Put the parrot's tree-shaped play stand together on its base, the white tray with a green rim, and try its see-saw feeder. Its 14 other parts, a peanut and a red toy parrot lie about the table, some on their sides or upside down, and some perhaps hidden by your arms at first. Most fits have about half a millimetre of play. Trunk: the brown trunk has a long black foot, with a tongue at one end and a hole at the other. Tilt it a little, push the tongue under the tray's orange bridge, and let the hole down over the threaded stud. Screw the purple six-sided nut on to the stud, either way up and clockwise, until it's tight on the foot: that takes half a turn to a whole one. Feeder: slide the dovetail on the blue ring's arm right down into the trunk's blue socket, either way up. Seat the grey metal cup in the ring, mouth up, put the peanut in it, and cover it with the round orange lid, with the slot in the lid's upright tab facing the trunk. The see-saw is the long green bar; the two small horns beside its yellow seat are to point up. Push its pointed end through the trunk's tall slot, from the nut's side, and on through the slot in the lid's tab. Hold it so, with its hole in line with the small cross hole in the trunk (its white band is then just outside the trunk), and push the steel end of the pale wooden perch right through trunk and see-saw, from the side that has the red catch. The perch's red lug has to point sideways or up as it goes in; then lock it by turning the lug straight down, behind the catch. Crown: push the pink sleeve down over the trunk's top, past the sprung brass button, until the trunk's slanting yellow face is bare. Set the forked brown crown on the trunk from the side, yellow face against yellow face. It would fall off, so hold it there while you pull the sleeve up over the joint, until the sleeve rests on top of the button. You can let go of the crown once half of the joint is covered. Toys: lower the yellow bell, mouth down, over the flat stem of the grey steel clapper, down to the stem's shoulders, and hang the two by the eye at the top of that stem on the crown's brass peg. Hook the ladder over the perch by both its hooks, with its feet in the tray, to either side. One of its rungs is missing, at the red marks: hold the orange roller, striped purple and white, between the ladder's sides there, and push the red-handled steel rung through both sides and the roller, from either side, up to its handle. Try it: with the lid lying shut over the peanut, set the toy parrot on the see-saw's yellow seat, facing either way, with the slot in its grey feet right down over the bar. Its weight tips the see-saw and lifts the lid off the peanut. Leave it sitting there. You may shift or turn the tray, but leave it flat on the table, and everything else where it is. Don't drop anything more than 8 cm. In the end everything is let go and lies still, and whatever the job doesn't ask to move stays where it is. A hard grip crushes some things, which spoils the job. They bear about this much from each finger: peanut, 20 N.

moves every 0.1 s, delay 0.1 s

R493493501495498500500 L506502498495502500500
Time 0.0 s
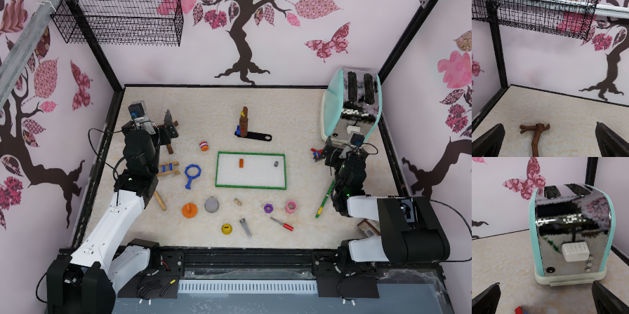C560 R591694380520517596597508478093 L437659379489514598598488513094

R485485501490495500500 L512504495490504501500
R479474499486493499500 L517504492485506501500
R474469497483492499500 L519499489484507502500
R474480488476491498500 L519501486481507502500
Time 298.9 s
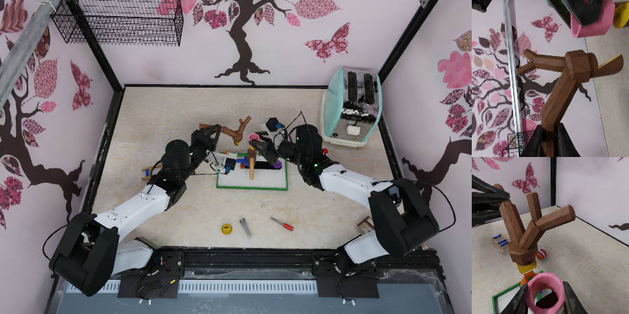C560 R512681374418525551553501585035 L486668375553509584486599498016

hold
R500502499
R500502499
R500502499
hold
R500502499
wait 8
R500503499499500499506
R500505499498500498500
R501507498497500498500
R501510498496501497500
R501512498496500497500
R501514498496500498500
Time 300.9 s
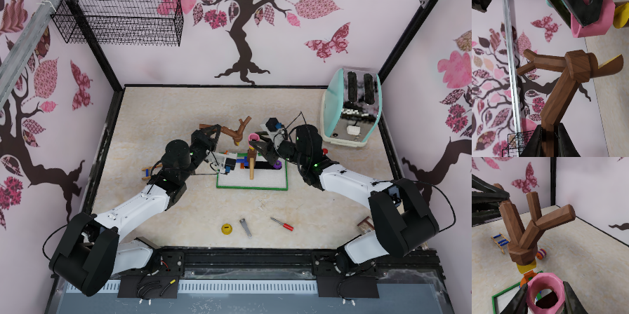C560 R512681374418525551553501585035 L486668375553510584486599498016

R501514498496500498500
R501515498497500498500
R501514498497500499500
R501515497497500499500
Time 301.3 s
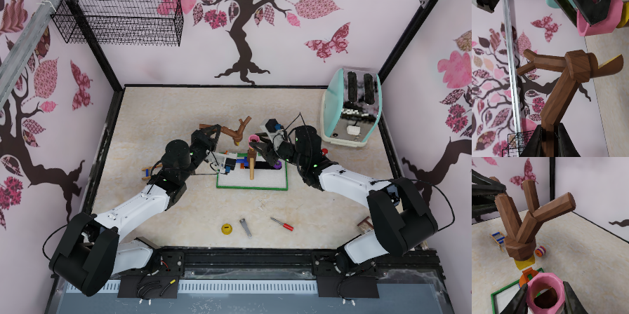C560 R512683374418526552554501584035 L486668375553510584486599498016

R502522496495500497500
R503529495492500496500
R504537493490500494500
R505542491488500493500
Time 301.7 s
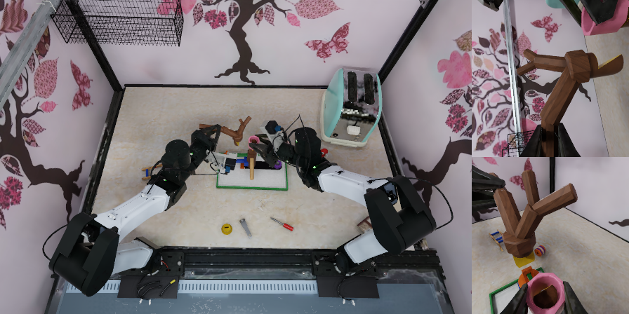C560 R512685374419526552554501584035 L486668375553510584486599498016

R506543489487500493500
R507545488486500493500
R507547488485499492500
R507549488485499492500
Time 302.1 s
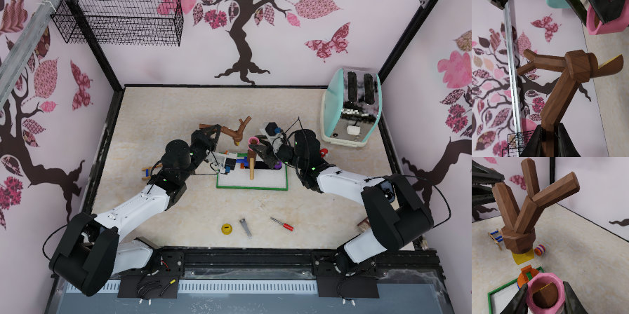C560 R512686374418525552554500584035 L486668375553510584486599498016

R507551488484500492500
R507549488485500492500
R507543488487500493500
R508542488487500493500
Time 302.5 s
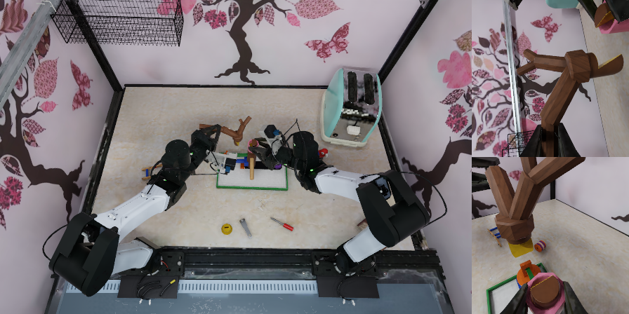C560 R512690374418527551553501585035 L486668375553510584486599498016

R508543488486500493500
R508544488486500493500
R508544488486500492500
R508544488486500493500
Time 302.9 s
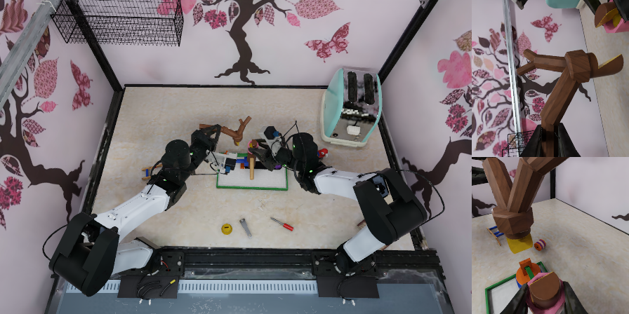C560 R512692374418526551553501585035 L486668375553510584486599498016

R508543488487500493500
R508544488487500493500
R508544488486500493500
R508543488486500493500
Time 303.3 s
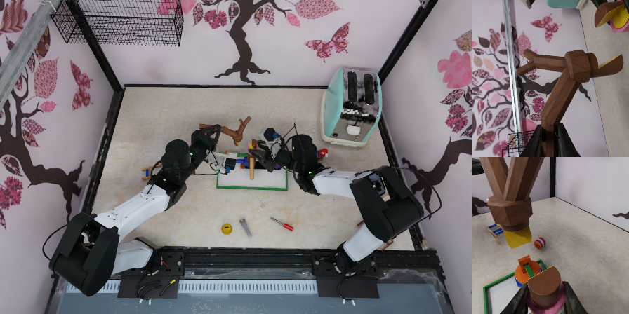C560 R512694374418527551553501584035 L486668375553510584486599498016

R504519494494500497500
R500496500502499502500
R500495500
R500497500
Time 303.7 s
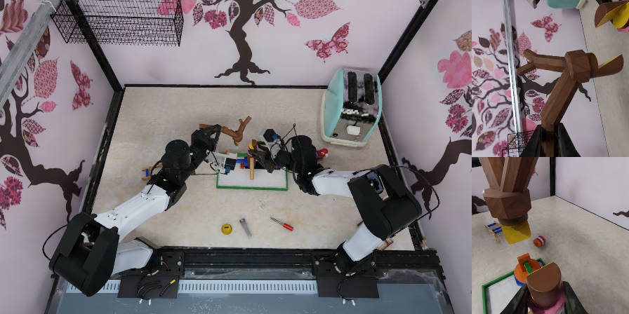C560 R512695374419527551554501584035 L486668375553510584486599498016

R500497500
R500497500
R500497500
R500497500
R500497500
R500497500
R500499500500500500500
R501499500
R501497502501501500500
R502495505502502501500
R502495505
R502495505
R502495505
R502495504
R501497502501501500500
R501499500500500500500
R500500499
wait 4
L503501500
L507501500
L510501500
L510499501
L509495502501498498490
L509491503502497498490
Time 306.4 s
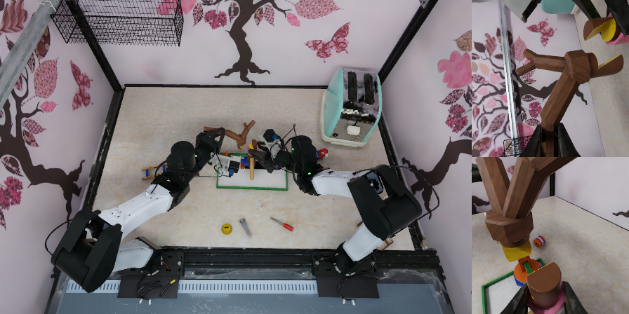C560 R512695374419527552554501584035 L489672374554513583484599495016

L509488504503497497490
L509487504503497497490
L508489505503497496490
L507490504503498496490
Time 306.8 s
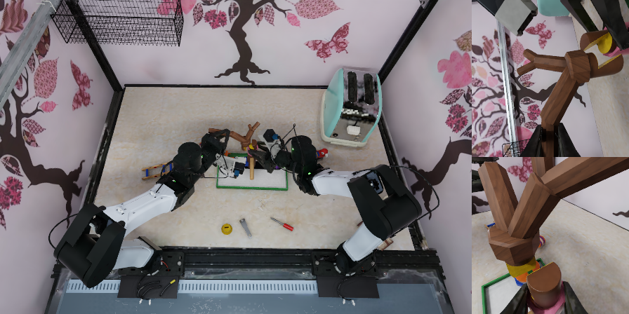C560 R512695374419527552554501584035 L493673373554514583483598495016

L506490504503498496490
L506489504504498496490
L506489504504498496490
L506490504504499496490
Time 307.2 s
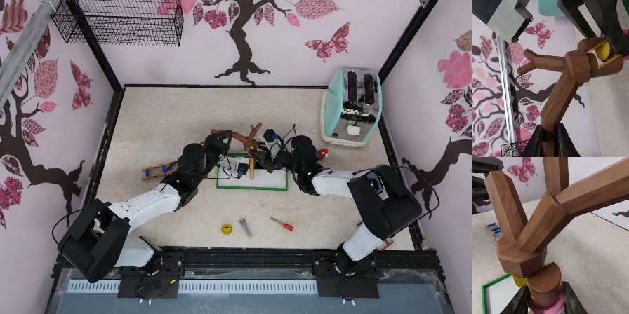C560 R512695374419527552554501584035 L495674374553514584483598494016

L508492502503500497490
L509493501502501497490
L509493500502501497490
L509493499502502497490
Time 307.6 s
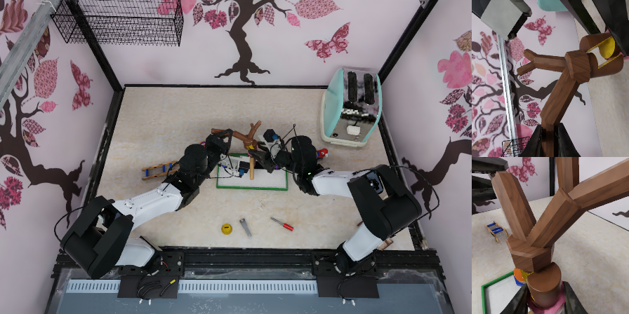C560 R512695374419527552554501584035 L495674375550512586483599495016

L509493499502503497490
L509493499501503497490
L509493498501503497490
L509493498501503497490
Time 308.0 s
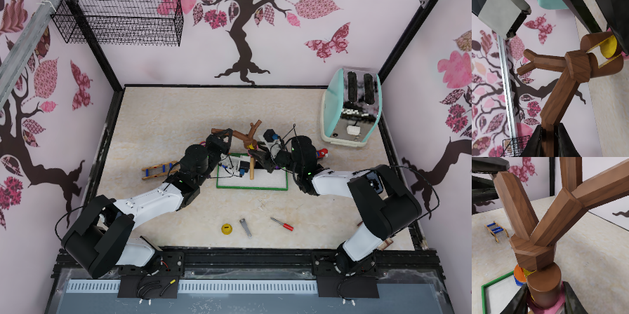C560 R512695374419527552554501584035 L495674375549512586484599496016

L509493498501503497490
L509493498501504497490
L509493498501504497490
L509493498501504497490
L507494498502502498490
L504496499502501499490
L507494498503502499490
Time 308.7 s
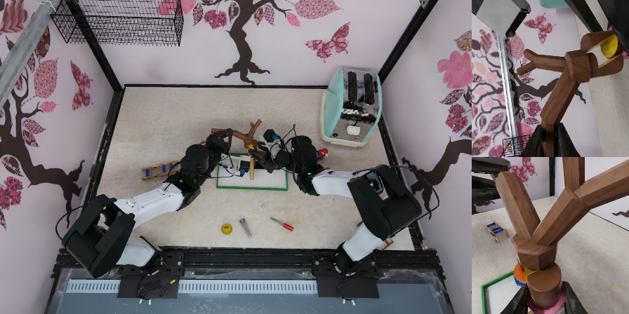C560 R512695374419527552554501584035 L495674375549512587484599496016

L510492497504503499490
L510492497504503499490
L509492497503504499490
L509492496503505498490
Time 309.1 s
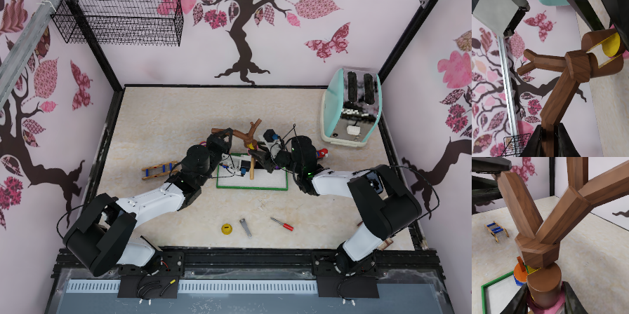C560 R512695374419527552554501584035 L495674376547511587483599496016

L509492496503505498490
L509492496503505498490
L509492496503505498490
L509492496503505498490
L509492496502505498490
L502495497502503499490
L496498498501502499490
L494499498
L492498497501503499490
L491497495502504499490
L492495495502504499490
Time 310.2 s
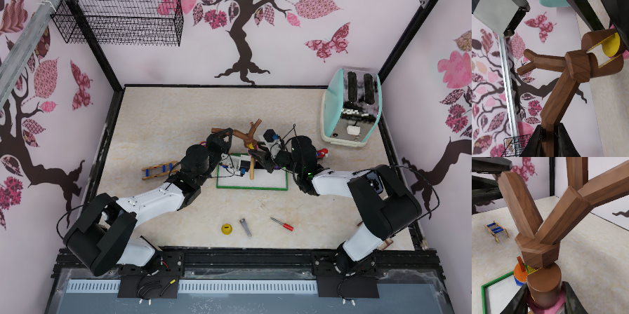C560 R512695374419527552554501584035 L495674376549511586484599497016

L492493495502502499490
L492491497
L492491498
L493491498
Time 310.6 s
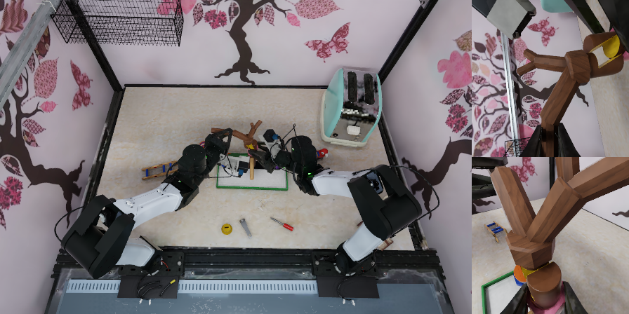C560 R512695374419527552554501584035 L495673375552510585485599498016

L494491498
L495491499
L495490500
L494490502
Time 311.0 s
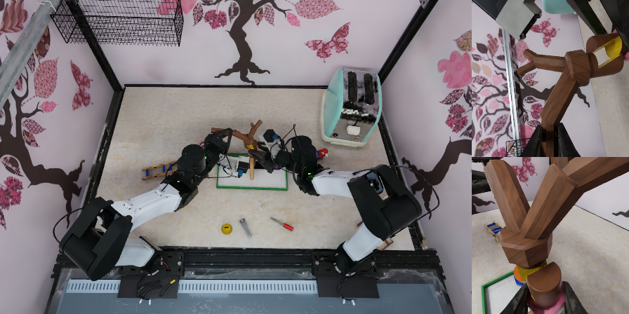C560 R512695374419527552554501584035 L495672374553510584485599498016

L494490501
L494491501
L493491501
L493491501
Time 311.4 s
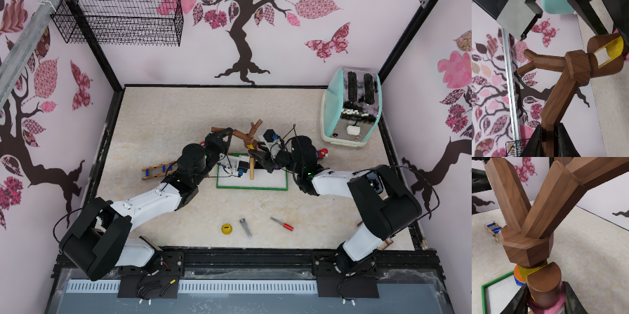C560 R512695374419527552554501584035 L495672374553510584485599498016

L493491501
L494491501
L495495501
L497499501
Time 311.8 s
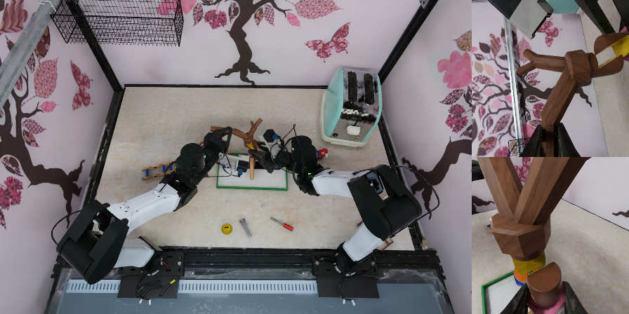C560 R512695374419527552554501584035 L494669374553508585486599499016

L498502501
L498502501
hold
hold
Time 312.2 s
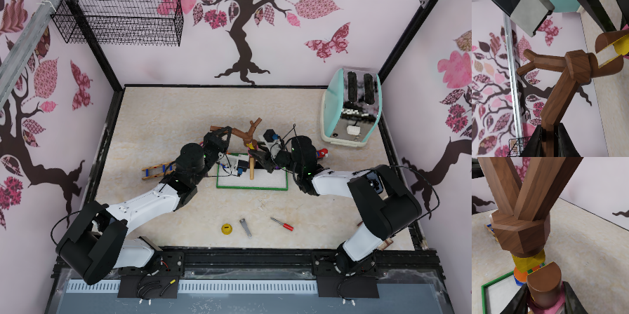C560 R512695374419527552554501584035 L494669374552509585485599499016

hold
L501501501
L502502501499500500490
L503502501
L505502502498499500490
L506502502
L506503502
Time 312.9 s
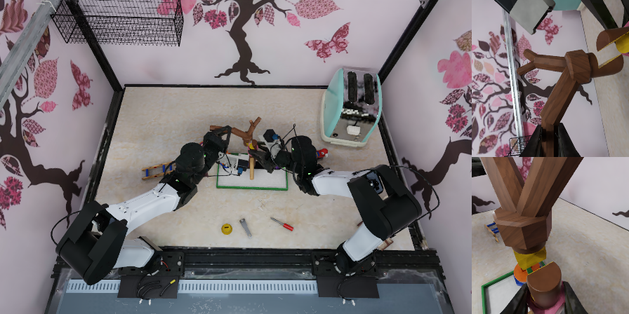C560 R512695374419527552554501584035 L494669374551509586485599499016

L507507501
L507511500497500501490
L507511500
L507510500
